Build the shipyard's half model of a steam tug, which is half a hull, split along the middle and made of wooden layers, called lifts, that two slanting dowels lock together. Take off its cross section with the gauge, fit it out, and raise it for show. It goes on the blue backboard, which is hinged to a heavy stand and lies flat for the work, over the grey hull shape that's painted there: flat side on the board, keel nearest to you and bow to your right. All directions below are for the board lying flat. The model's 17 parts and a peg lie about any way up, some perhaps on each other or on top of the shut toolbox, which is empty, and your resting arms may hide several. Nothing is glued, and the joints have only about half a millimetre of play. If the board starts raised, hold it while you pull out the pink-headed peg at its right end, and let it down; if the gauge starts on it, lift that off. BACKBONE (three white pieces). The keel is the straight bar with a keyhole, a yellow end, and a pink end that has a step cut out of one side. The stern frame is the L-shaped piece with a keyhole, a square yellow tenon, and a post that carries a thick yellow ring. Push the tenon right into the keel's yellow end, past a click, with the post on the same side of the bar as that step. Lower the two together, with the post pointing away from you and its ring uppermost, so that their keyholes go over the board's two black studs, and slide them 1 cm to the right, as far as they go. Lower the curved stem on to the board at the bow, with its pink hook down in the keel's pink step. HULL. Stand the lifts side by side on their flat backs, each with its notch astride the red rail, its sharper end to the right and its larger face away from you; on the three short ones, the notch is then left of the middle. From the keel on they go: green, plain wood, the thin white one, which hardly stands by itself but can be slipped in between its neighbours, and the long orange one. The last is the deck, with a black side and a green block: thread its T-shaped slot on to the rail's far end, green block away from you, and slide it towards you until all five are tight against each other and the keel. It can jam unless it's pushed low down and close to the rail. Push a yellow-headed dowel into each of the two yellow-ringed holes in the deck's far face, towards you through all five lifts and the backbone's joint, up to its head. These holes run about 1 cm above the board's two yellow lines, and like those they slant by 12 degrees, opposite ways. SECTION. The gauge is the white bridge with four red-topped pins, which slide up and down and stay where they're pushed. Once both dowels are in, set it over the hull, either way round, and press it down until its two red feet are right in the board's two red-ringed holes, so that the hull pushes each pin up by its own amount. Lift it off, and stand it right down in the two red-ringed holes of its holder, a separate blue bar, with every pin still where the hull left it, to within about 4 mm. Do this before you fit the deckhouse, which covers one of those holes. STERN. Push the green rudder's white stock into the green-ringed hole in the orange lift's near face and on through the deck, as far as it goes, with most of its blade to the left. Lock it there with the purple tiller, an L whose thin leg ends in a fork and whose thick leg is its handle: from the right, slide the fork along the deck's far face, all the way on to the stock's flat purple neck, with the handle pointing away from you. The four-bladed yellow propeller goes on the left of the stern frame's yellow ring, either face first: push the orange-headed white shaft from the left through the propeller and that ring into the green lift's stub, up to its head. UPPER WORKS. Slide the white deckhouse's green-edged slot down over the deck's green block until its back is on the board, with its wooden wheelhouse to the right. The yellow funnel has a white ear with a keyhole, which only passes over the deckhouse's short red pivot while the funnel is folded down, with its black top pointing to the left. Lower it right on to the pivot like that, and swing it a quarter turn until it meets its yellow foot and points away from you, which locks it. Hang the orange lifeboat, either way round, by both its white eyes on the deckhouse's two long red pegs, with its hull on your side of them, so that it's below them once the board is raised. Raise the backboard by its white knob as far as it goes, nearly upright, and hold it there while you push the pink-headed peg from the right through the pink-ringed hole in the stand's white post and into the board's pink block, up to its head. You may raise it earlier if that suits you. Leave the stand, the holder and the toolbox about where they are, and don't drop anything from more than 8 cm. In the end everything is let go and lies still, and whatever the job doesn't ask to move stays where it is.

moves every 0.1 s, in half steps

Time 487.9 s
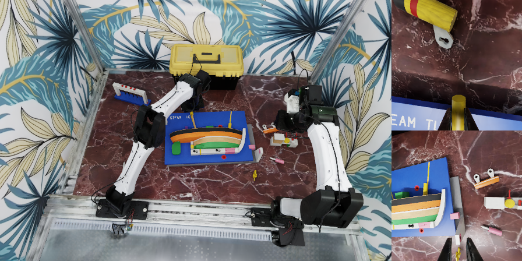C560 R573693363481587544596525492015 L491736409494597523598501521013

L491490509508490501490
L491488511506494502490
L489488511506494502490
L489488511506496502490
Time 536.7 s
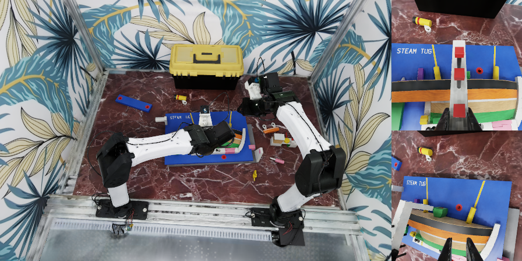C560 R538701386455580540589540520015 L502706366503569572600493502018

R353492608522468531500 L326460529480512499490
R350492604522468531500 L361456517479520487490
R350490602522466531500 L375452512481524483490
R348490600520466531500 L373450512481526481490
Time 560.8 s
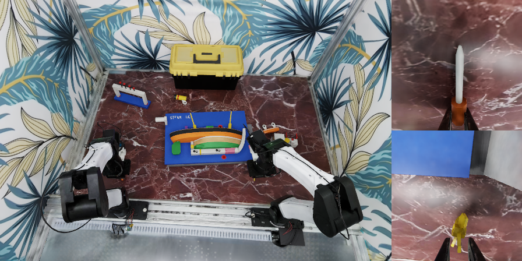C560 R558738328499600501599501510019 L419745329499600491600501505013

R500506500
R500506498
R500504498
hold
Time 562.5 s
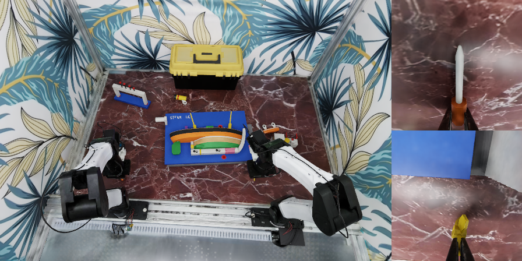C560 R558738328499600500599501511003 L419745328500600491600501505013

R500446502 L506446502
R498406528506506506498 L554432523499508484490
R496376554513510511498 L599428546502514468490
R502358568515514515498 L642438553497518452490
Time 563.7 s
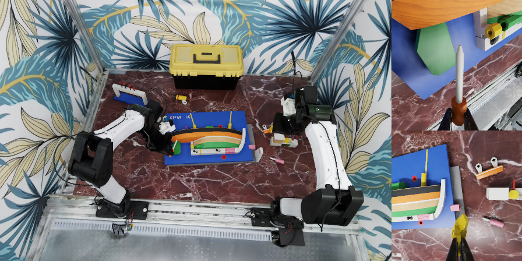C560 R571696362479589540597525495003 L474724347552582475580443478013

R448484656579444517498 L687434568499520430490
R425470643585434513498 L685432566499522430490
R418458630591432508498 L685430564499522428490
R415458608592432504498 L672432557500522432490
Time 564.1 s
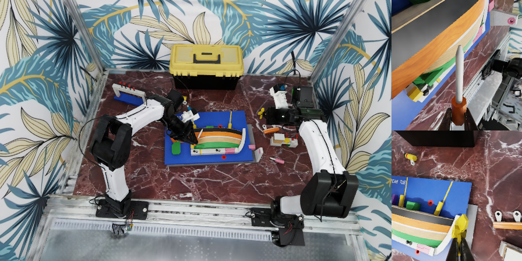C560 R562699380459572557591528530003 L500718357569564467558423473013

R416462594594432502498 L658434550500520436490
R419472573594432500498 L631440540499518446490
R420478559596434500498 L612444533499516452490
R420482533600434498498 L584454523500514462490
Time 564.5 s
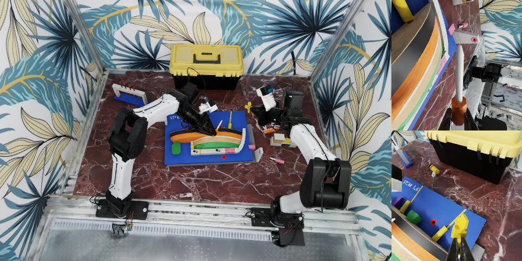C560 R552704388440550562576513563003 L517712363578548461539413470013

R421482515602436497498 L565464514500510468490
R427476493600440496498 L545472507500508476490
R437468480596446496498 L532478506501506482490
R448460471586456494498 L528480504503506484490
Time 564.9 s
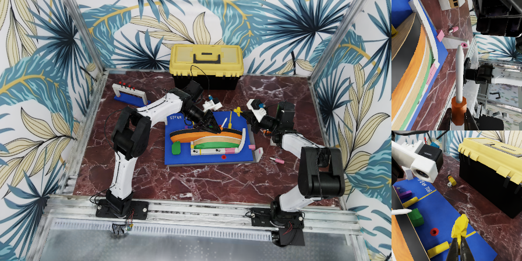C560 R543710386424529558557486581003 L521710364581543459534410471013

R456460469576462495498 L526484504503506486490
R466462476560472496498 L526484502503506486490
R475468482546478499498 L526486504503506486490
R481472489532486500498 L522488503503504488490
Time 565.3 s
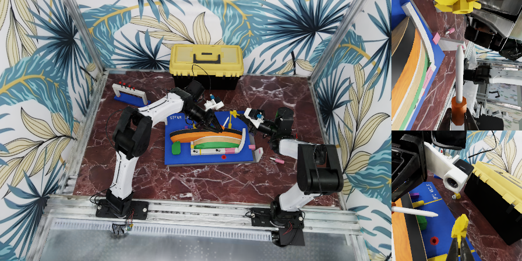C560 R539708383417517554546465582003 L523709364581541458530409470013

R486476493522490501498 L514492501501502492490
R490480497514494501498 L506494502
R492486497510496501498
R492490497508496501498
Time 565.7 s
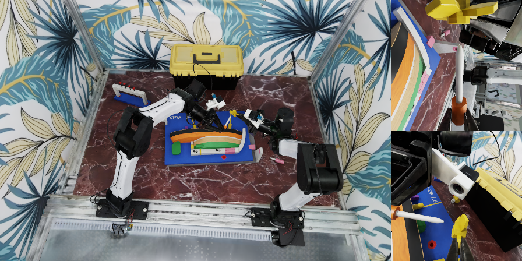C560 R539706383416514553544461581003 L524708365582538458527409469013

R492490497506496502498
R494492498
R496496500
hold
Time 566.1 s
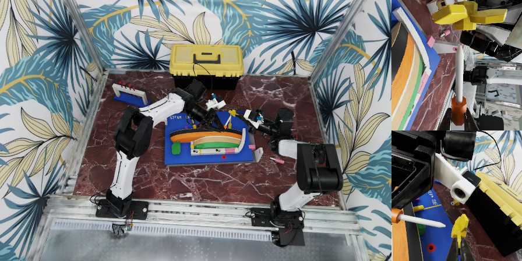C560 R538705382415513552543459580003 L524708365582538458527409469013

hold
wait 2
R496498500502500498498
R490498501504498494498
R492498501504498494498
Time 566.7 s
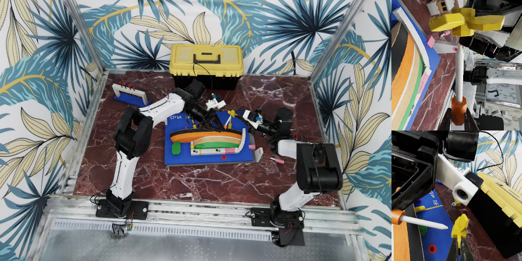C560 R537706382415513551542458581003 L524708365582538458527409469013

R496498504504500496498
R503494508
R503492508
R503492508
R503492508
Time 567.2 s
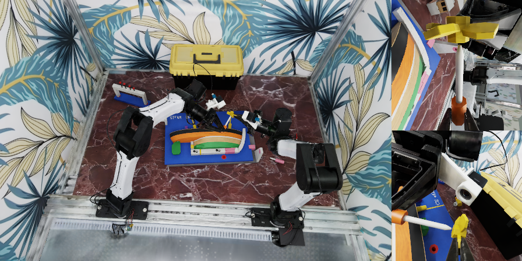C560 R536706381414513550541458581003 L524708365582538458527409469013

R503492508
R504494506
R502498504
hold
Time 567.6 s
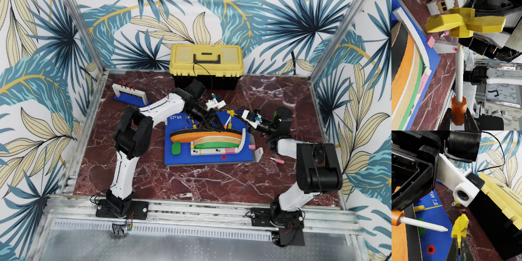C560 R536705382415513551541456580003 L524708365582538458527409469013

hold
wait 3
R500496496
R497498492
R495498490
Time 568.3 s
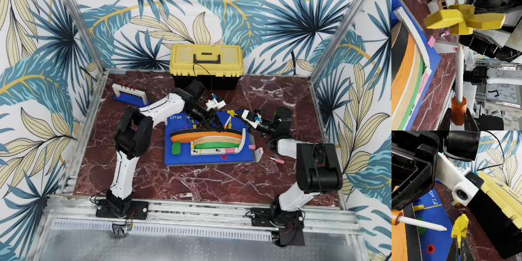C560 R536705382415514551541456580003 L524708365582538458527409469013

R495498488
R493500486
R495504486
R495508484
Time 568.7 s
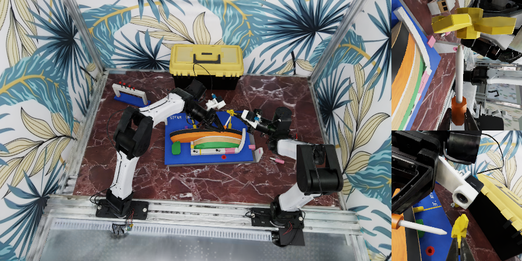C560 R536705382415513551541456580003 L524709365582538458527409469013

R495508484
R493506482
R493504480
R493504478
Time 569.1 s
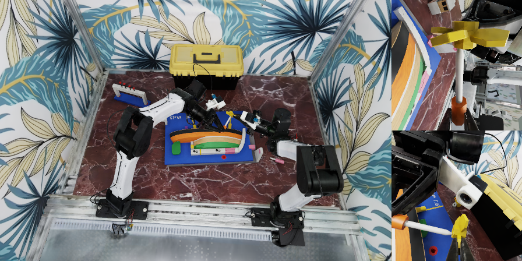C560 R535705381415514551541456580003 L524709365582539458527409470013

R493506478
R493504480
R493504482
R493504484 L502498502
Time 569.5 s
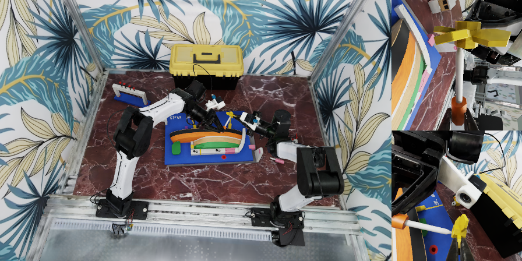C560 R535705380416514553542455579003 L524709364582539458528409470013

R493504484
R493504484 L502498502
R493504484
R493504484 L502498502
R491502487498494502498 L502496504
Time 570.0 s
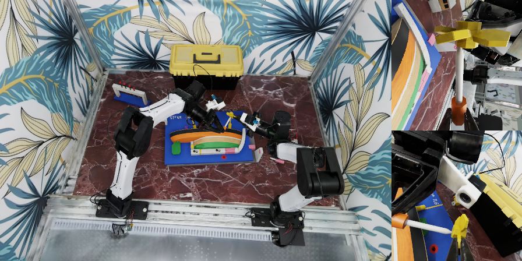C560 R535706380417514554543455578003 L524709364582539458528409470013

R491502489498494500498 L502496504
R491502489498494500498 L502496504
R491502489498494500498 L502496504
R491502491498494500498 L502496504
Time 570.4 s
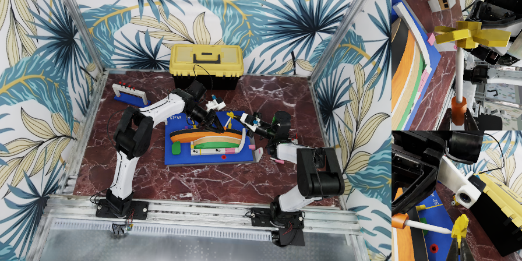C560 R536706380417514554543455578003 L524709364582539457528409470013

R491502491498492500498 L502496504
R491502491498492500498 L502496504
R493506492496494502498 L502496504
R498510494494494504498 L502496504
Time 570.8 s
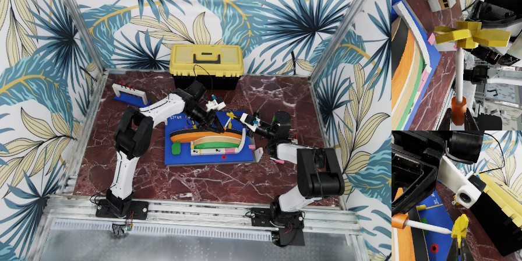C560 R536706380417514554543455578003 L524709364582539457528409471013

R496512494494494504498 L502496504
R493514492494494504498 L502496504
R493516492496492502498 L502496504
R493516492496492502498 L502496504
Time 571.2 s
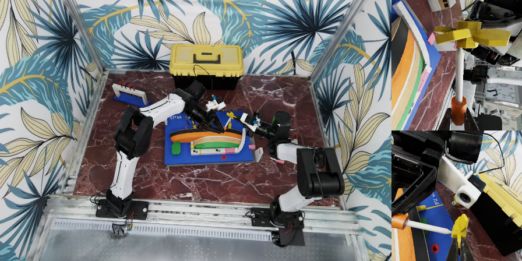C560 R536706380417514554544456578003 L524709364582539457528409471013

R491514489496492502498 L502496504
R491512487496494502498 L502496504
R491510485494494502498 L502496504
R489508483494494502498 L502496504
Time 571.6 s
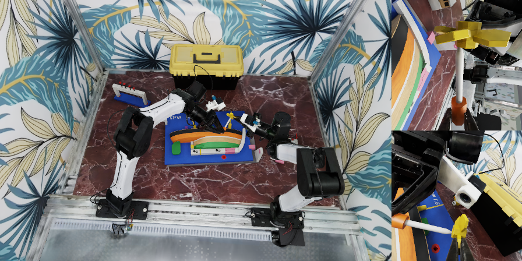C560 R535706379417513554544456578003 L524709363581539457528408471013

R489506485494494502498 L504494506506500498490
R489506487496494502498 L505494508506500498490
R489506487496492502498 L505494508506500496490
R489506489496492502498 L505494510506500496490
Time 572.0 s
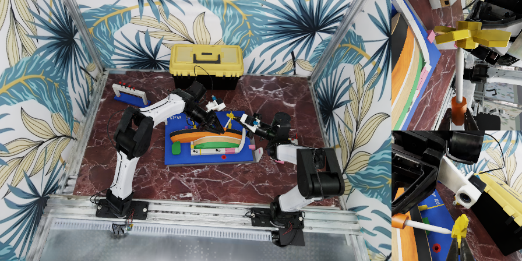C560 R535706379417514554544456579003 L524709363581539456529408472013

R489506489496492502498 L505494510508500495490
R489506489496492502498 L505494510508500495490
R489504489496492502498 L505494510508500495490
R489506489496492502498 L505494510508500495490
R496504494496494502498 L505494510508500495490
R500504500494494502498 L505494510508500495490
R500504502494494502498 L505494510508500495490
R502504506494494504498 L505494510508500495490
R507504512494494504498 L505494510508500495490
R509504511494496504498 L505494510508500495490
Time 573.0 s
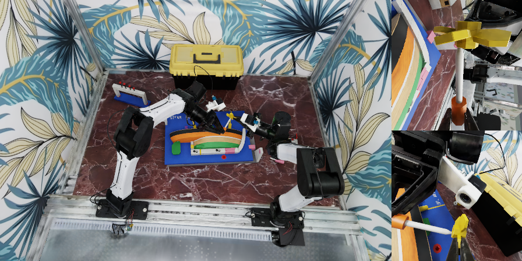C560 R535706379416514553543457580003 L524709363581539457528408471013

R511504515494496504498 L505494508506500496490
R513506519494498502498 L502496506
R513508519494498502498 L500496506
R513510517494500502498 L500498504
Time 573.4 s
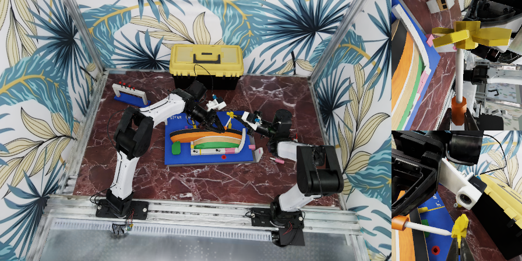C560 R536705380415513550541458581003 L525709364582538458527409469013

R513512515494504502498
R513514513494504500498
R513514513494504500498
R513514513494504500498
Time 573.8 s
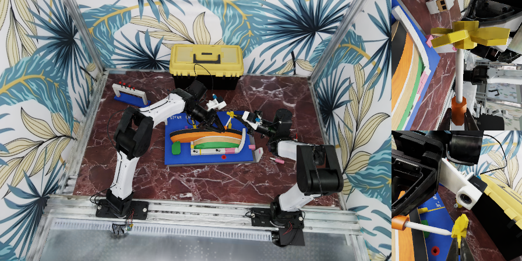C560 R536705380414512549541459582003 L525708364582539458526409468013

R513514513494504500498
R513508515498508500498 L496504496
R515506519500512498498 L497502492
R515504517500512498498 L497500492
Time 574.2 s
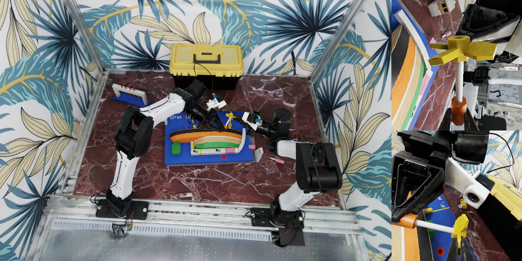C560 R535706379412512546539461584003 L525709365582539459527409467013

R513502517500512498498 L497498492
R511502515500510498498 L497500492
R511502515500510498498 L497500492
R511502513500508498498 L497498492
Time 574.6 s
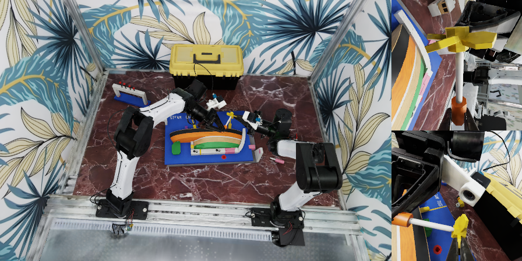C560 R536707381414513550541461582003 L525709365582539459527409468013

R504502506 L497500492
L498500494
R494490496 L498504496
R494490494506496500498 L498504496
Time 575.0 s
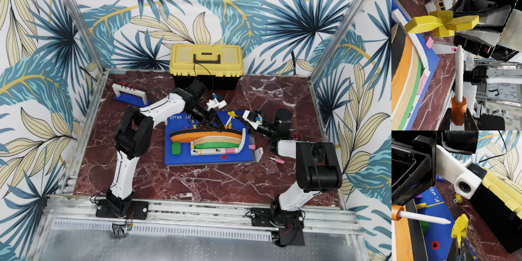C560 R537708382416515552544462582003 L525708365582538458525409468013

R496490496506496500498 L498504496
R498490496 L496504496
R498490496 L498504496
R496490496 L498504498
R498490496 L498504498
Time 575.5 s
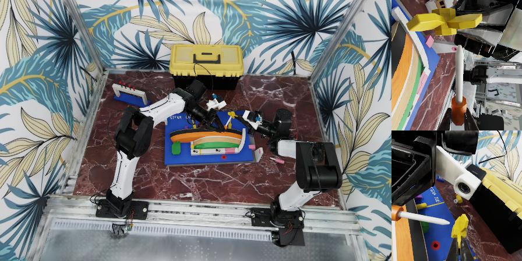C560 R537708382415515551543462582003 L525708364582538457526409469013

R498490498
R500490498
R500492500
R500492500
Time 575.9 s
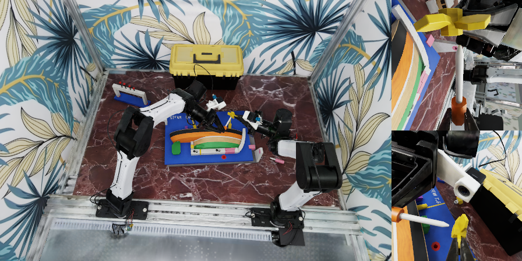C560 R537707381415514551542461582003 L525709364582538457526408469013

R500494500
hold
hold
hold
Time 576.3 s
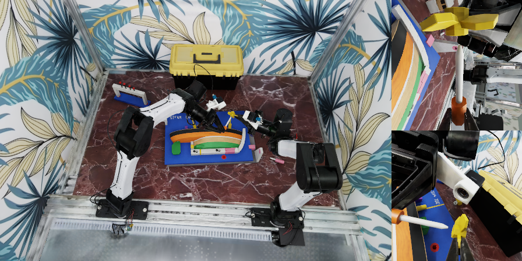C560 R537707381415513551542460581003 L525709364582538457526409469013

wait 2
R498496500502500498498
R494490500506500496498
R496492500506500496498
R496498500
R496506500
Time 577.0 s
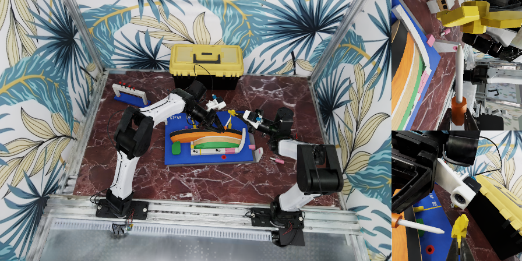C560 R537704382415512551541455579003 L525709364582538457527409469013

R496510498
R496510498
R496510500
R498508500
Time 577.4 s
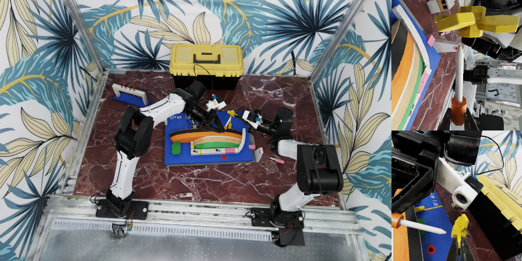C560 R537705381415513551541456580003 L525709364582538457527409469013

R500506500
R500504502
hold
hold
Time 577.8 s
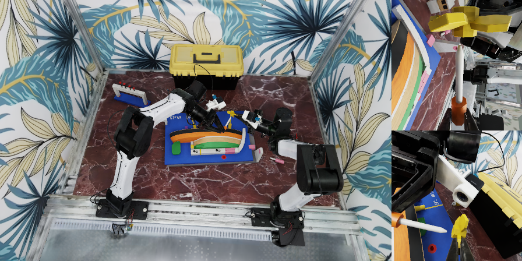C560 R537705382415514551541457580003 L525709364582538457527409469013

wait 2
R498502496
R498504494
R495504492
R495504490
R495504488
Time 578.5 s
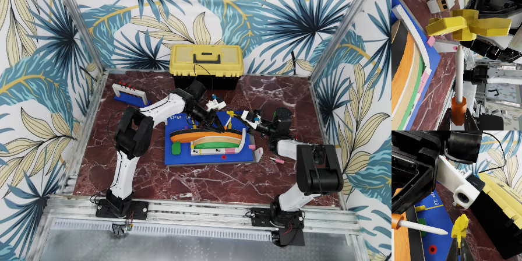C560 R536705381415514551541457580003 L525709364582538457527409469013

R497504486
R497506484
R495506482
R495508482
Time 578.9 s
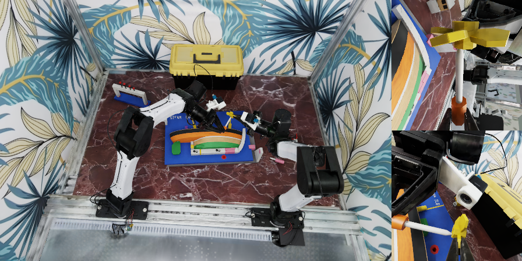C560 R535705380416514552542456580003 L524709364582538457527409469013

R493508478
R493508480
R493506480
R493506482498494502498 L502496502
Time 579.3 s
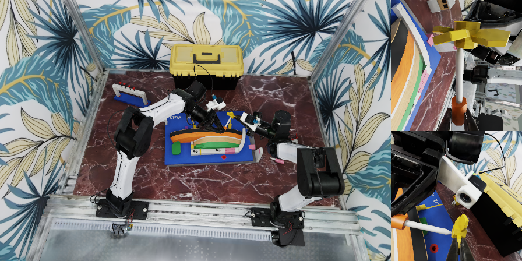C560 R536706380417514554543455578003 L524709364582538457527409470013

R491506483498494502498 L502496502
R491506483498494502498
R491506483498494502498
R491506485496494502498
R491506485496494502498 L502496504
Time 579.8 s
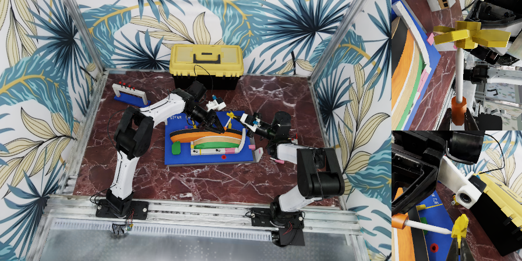C560 R536706379417514554543455578003 L524709363582539457528409470013

R491506487496494502498 L502496504
R491504489496494502498 L502496506
R491502491496494502498 L503496508
R491502491496494502498 L503496508
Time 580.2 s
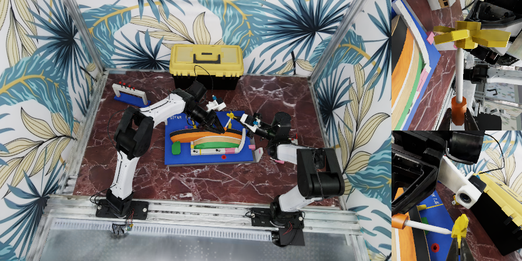C560 R536706379417513554544455578003 L524709363581539457528408471013

R495506492494494502498 L503496508
R497510492492494505498 L503496508
R497512492492494505498 L503496508
R497514492494494502498 L503496508
